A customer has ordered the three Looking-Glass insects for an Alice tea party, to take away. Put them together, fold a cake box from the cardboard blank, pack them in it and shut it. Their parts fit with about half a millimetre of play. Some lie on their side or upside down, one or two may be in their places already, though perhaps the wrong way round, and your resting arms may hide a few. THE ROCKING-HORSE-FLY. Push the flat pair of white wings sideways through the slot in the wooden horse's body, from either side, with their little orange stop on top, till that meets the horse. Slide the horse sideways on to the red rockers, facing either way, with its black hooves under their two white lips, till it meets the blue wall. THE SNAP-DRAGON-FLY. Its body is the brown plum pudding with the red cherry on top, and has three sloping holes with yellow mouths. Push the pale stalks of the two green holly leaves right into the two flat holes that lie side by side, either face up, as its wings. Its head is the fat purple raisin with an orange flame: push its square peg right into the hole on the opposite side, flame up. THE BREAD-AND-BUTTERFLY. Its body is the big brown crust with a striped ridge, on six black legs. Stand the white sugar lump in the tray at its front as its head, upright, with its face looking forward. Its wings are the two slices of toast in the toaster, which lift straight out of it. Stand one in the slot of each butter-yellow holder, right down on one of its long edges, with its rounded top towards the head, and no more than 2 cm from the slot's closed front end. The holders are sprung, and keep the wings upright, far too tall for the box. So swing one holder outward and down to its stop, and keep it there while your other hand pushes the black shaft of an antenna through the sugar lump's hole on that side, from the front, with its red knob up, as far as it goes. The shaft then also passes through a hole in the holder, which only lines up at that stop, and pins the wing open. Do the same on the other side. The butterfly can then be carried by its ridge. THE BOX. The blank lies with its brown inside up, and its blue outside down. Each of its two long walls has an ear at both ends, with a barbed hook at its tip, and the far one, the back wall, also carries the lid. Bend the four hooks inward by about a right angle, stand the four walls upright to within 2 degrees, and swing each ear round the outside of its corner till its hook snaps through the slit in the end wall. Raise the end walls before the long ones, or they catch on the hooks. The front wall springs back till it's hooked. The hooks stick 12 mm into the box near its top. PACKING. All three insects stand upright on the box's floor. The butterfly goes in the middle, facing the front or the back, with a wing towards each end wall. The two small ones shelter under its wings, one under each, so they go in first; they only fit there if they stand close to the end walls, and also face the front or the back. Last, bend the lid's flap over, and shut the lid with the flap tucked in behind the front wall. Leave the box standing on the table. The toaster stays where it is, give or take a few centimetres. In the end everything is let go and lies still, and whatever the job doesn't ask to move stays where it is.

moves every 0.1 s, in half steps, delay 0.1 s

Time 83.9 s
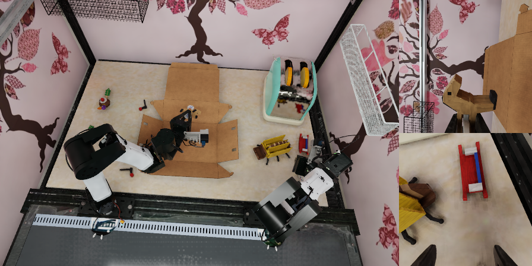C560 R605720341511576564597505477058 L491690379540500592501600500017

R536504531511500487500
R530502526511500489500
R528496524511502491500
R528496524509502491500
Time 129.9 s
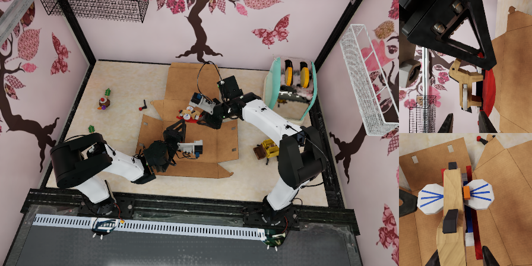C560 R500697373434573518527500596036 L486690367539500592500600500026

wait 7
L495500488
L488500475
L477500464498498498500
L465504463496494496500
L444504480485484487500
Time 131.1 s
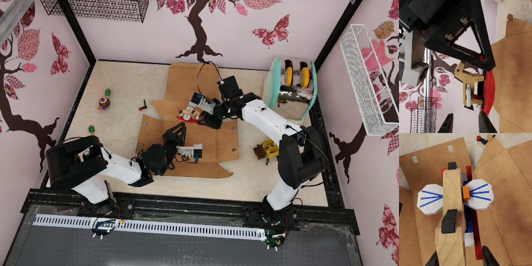C560 R500697373434573518527500596036 L486689363543499590502600500026

L430506497475476482500
L421508510466470476500
L417516512460470477500
L417532516456470479500
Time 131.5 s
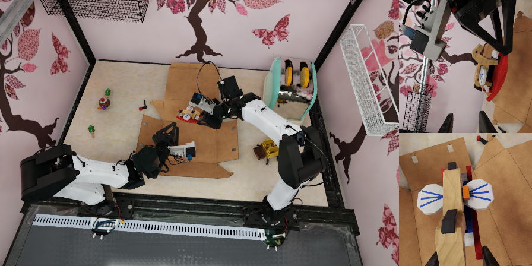C560 R500697373434573518527500596036 L478684360537502593516598492026

L417534518454468481500
R486508497500516502500 L421530518456468479500
R471516494500532502500 L421526514456470479500
R461524489500546504500 L419526514456470477500
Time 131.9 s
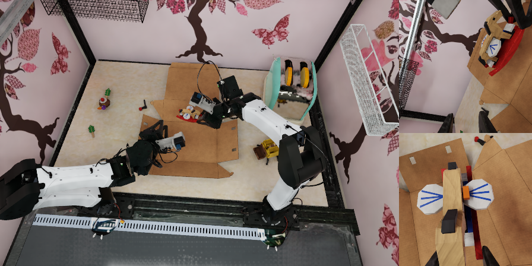C560 R500697374434573521530500595036 L467684362527515595533591476026

R454522481500552506500 L421524510456472477500
R457506491505558508500 L424524508454474475500
R462500501507564510500 L428524505454476475500
R464500505507566512500 L428522503454476475500
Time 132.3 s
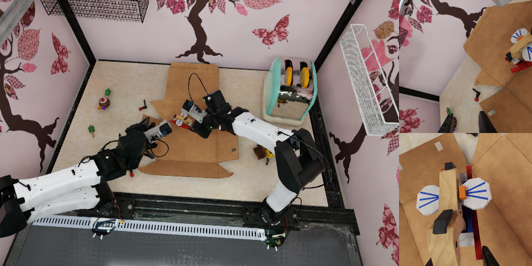C560 R492704370441574532548501587036 L455683364516529594551579467026

R466504503505568512500 L430522501456478473500
R468506502505568512500 L432520499456478473500
R470514502505568510500 L434518499456480471500
R472528502502568506500 L438514497456482471500
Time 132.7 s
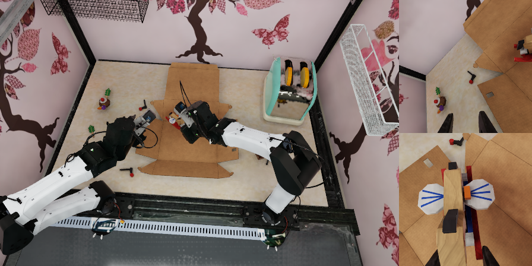C560 R484705368450572548570500572036 L443683366509544589567563462026

R474530504502570506500 L440512497458482469500
R472518506505570508500 L445512494458484469500
R472506506507570510500 L448512496457484467500
R476508502507570508500 L450512496457486467500
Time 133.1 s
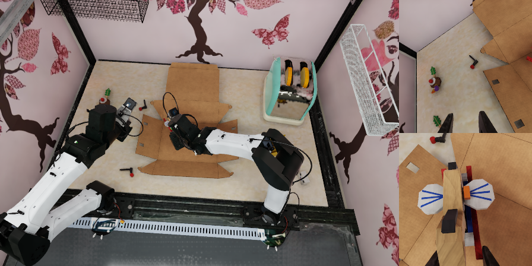C560 R477712366465572560586501550036 L431681367506557582582544463026

R482516497506570506500 L450514496455486465500
R485522493504568502500 L453512494457488465500
R491526491504568500500 L455508493459488465500
R508516493504552498500 L477510492470496474500
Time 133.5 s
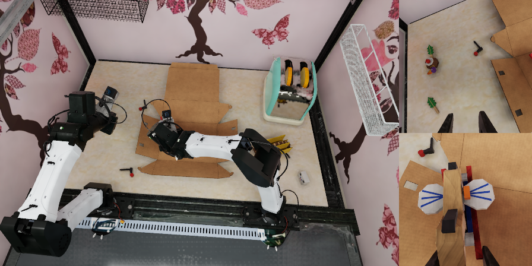C560 R468714366480571568597505524036 L420681368506571570592523469026

R517516493506544496500 L481510489472498476500
R525518492506538494500 L481506489474498478500
R516518493506534494500 L472502496474494480500
R513516491505526492500 L480504496479496484500
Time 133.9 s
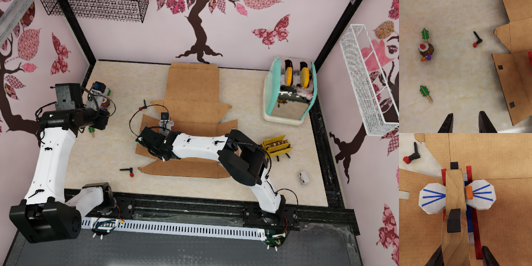C560 R466717366492571570600506505036 L414681368511578561596507473026

R517518491505518492500 L493508492485502489500
R521516492507512491500 L501508490492504495500
R522516494507510491500 L502504494494506498500
R520520495507508489500 L500504498496504500500
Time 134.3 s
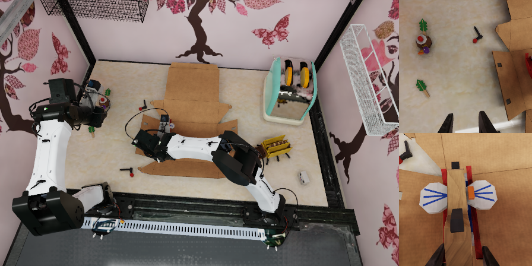C560 R466719365496571570600507499036 L413682368515581557597500475026

R520526495507506489500
R518528495507506489500
R518520495507504491500
R518516495507504491500
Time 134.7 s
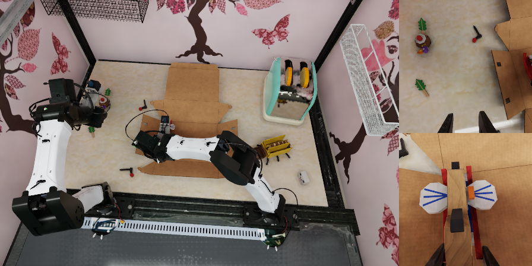C560 R466721365497571570600507497036 L413682368515581556597500475026

R519512493507504491500
R519510493507504489500
R519510493507504489500
R519510493507504489500
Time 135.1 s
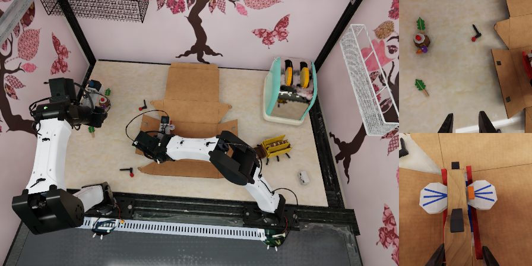C560 R465722365497571570600507497036 L413682368515582555596500473026

R521510492507504489500
R521510492507504489500
R521510492507504489500
R521510492507504489500
R519510493507504489500
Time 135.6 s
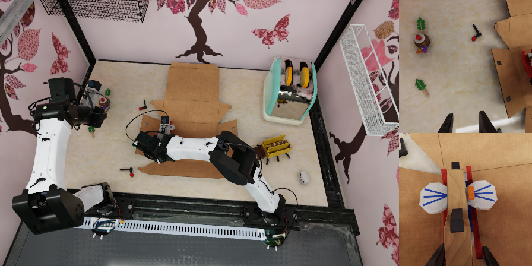C560 R466722365497571570600507497036 L413682368515582555596500473026

R518506495505504492500
R514504497505504492500
R514504497505504492500
R514504497505504492500
R514504497506504494500
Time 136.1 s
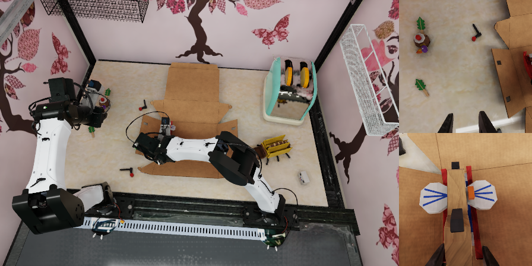C560 R466723365498570571600506497036 L413682368515582555596500473026

R514504495506504494500
R514504495506504494500
R514504495505504492500
R514504495503502492500
R514504497503502492500
R514506497503502492500
R512514497503502486500
R510524499502502480500
R510522499502502480500
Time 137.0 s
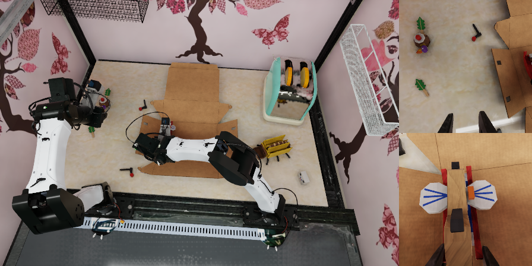C560 R466723365499570571600505497036 L413682368515582555596500473026

R510518497503502482500
R510510497503502484500
R508508499505502484500
R508506499505502486500
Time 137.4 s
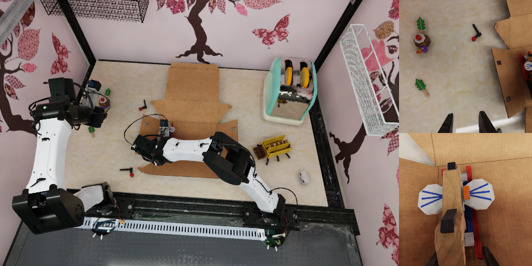C560 R466727365503571570600499497036 L413682368515582555596500473026

R512510497505502488500
R512510497505502490500
R510512497505502490500
R510510497505500492500
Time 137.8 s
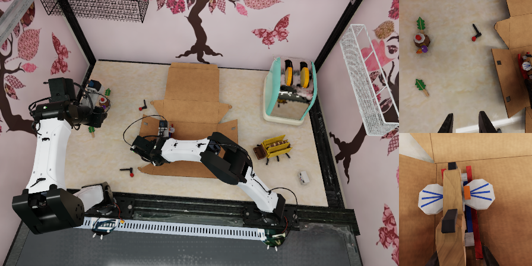C560 R466729365505571570600497496036 L413682368515582555596500473026

R508508497505500492500
R510508497503500492500
R510508495503502492500
R512506495503502492500
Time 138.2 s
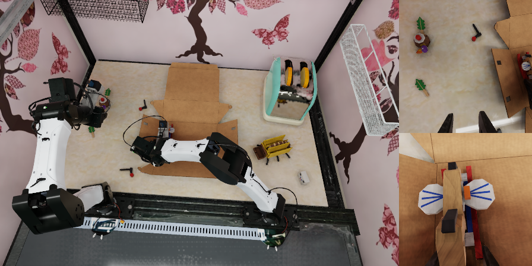C560 R466730365505571571600497496036 L413682368515582555596500473026

R512506495503500492500
R512506495503500492500
R512508495503500492500
R512508495503502492500
R512508495503502492500
R512508495503500492500
R512506495503500492500
R512506495503500492500
R512508495503502492500
R514508495503502492500
R514508495503500490518
R512506495503500490518
R514506495503500490511
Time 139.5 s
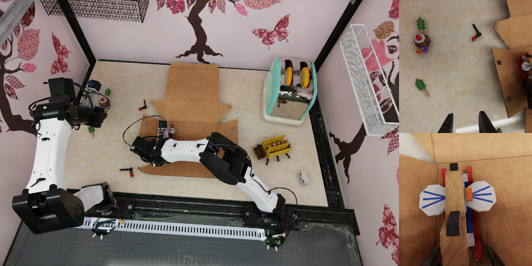C560 R466730366504570571600497496048 L413682368515582555596500473026

R512506495503502492500
R512506495503502492500
R512506495503500492500
R512506495503500490500
R512506495503500490500
R514508495503500490500
R514508495501502490500
R514508495501502490500
R514508495501500490500
R512506495503500492500
R512504495503500492500
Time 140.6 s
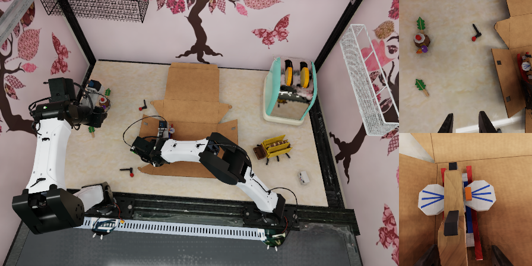C560 R466730366505570571600497496053 L413682368515582555596500473026

R512504495503500492500
R514506495503502492500
R514504493501500492500
R514504495501500490500
R514506495503500490500
R512492479501500490500
R511478465501502490500
R510466451501502490500
R508450447504502494500
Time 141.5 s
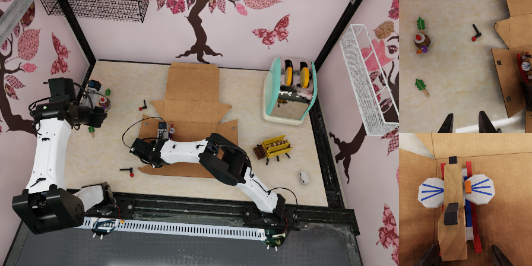C560 R466730363505571570600496497053 L413682368515582555596500473026

R509452465506502496500
R513454483506504498500
R514456497506506500500
R514460501506504500500
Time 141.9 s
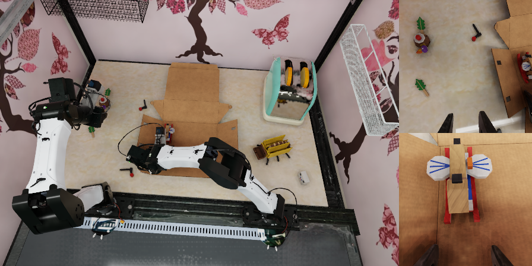C560 R465729357506572570600493498053 L413682368515582555596500473026

R512462501506504500500
R510462501506504500500
R510462501506504500500
R510462501506504500500
